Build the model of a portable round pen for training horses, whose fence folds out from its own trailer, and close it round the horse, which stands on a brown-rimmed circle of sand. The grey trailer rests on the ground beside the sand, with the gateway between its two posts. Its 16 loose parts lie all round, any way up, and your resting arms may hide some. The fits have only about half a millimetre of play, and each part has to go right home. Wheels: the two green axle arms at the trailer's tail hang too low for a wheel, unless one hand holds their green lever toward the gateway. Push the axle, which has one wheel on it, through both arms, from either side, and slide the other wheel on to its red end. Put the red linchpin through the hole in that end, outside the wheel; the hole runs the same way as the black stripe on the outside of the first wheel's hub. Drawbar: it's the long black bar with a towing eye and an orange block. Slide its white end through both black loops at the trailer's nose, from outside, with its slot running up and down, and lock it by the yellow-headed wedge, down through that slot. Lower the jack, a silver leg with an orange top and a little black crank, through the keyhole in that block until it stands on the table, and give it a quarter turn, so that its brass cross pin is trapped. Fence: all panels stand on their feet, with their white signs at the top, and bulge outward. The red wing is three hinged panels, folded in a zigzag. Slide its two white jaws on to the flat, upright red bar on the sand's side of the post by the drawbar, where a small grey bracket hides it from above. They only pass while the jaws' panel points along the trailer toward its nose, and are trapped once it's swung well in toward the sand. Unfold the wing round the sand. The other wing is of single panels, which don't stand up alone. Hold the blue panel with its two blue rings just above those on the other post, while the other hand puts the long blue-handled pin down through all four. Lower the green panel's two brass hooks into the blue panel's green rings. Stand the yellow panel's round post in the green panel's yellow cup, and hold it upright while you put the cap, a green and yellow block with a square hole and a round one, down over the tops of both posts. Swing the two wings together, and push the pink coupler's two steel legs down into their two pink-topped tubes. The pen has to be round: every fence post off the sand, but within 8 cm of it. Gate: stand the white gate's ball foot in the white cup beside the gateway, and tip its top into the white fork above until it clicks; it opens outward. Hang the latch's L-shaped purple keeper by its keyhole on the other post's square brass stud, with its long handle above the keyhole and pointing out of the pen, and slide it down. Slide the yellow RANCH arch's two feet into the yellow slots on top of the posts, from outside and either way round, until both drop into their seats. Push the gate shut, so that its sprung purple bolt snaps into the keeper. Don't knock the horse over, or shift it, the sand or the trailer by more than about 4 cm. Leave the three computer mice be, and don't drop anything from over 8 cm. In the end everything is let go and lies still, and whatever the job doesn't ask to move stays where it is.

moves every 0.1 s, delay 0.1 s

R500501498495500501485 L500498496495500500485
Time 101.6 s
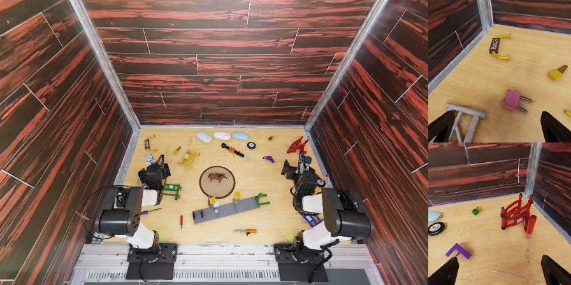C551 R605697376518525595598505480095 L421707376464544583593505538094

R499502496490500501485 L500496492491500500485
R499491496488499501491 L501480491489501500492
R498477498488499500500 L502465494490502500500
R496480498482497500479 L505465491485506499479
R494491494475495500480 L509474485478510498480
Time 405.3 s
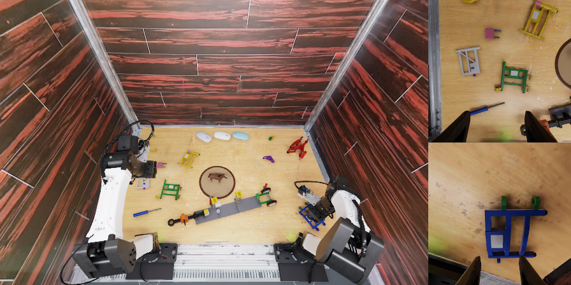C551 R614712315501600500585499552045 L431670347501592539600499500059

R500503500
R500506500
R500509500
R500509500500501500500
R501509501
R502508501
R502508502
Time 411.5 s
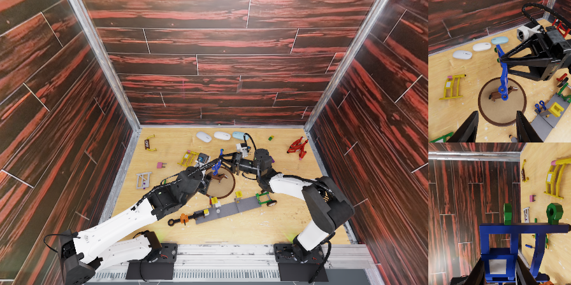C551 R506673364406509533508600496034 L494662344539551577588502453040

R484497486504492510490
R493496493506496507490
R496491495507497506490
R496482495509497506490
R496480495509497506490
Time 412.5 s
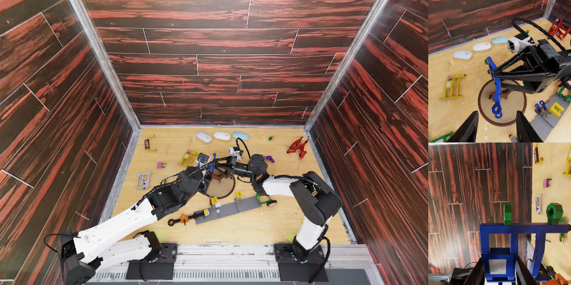C551 R501673359403500525499600495034 L494662344539551577588502453040

R499495500503500501490
R500497501
R500499501
hold
hold
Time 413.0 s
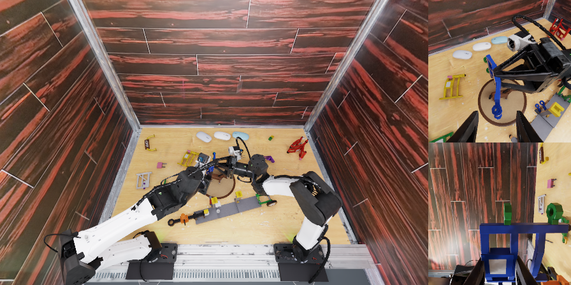C551 R500672359403498524497600498034 L494662344539551577588502453040

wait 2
L500502503
L501503506
L502504507
L503502508501501499500
L503500508
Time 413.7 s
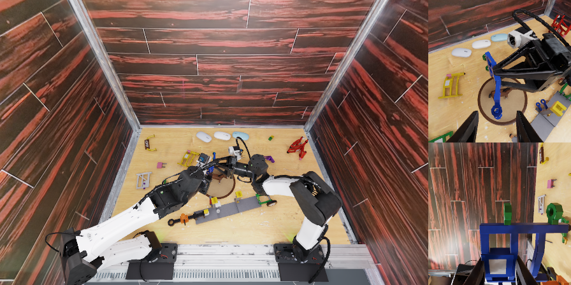C551 R500672359403498524497600499034 L494665345539553576588503453040

L504499509502502498500
L504498509
L505498509
L505498509
L505498509
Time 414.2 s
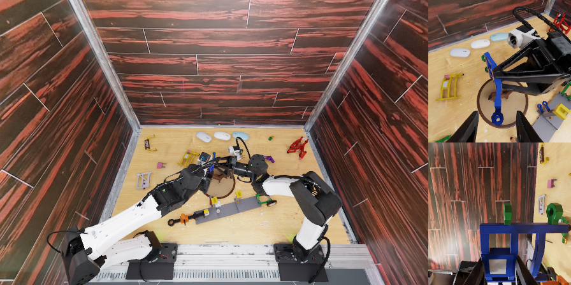C551 R500672359403498524497600499034 L495667347539553575588502452040

L505498509
L505498509
L504499509
L504500510
L503498508
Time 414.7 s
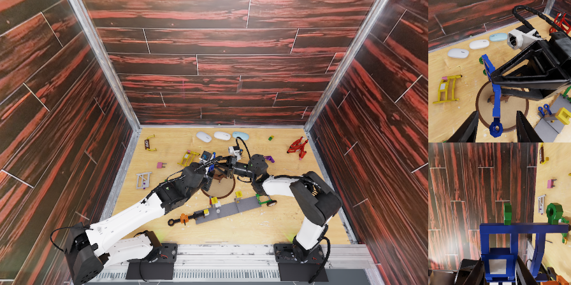C551 R500672359403498524498600499034 L496668350540553575588502452040

L502496506
L502494504
L501494503
L501495503
L501495503
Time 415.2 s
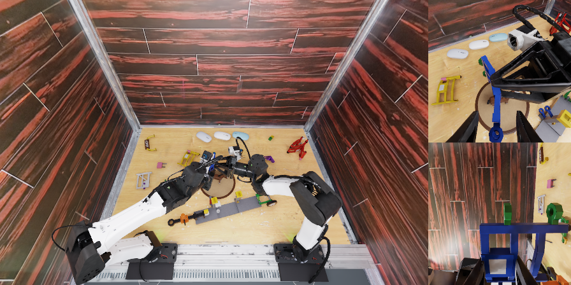C551 R500672359403498524498600499034 L497669351540553575588502452040

L500496503
L500497502
L500498501
hold
hold
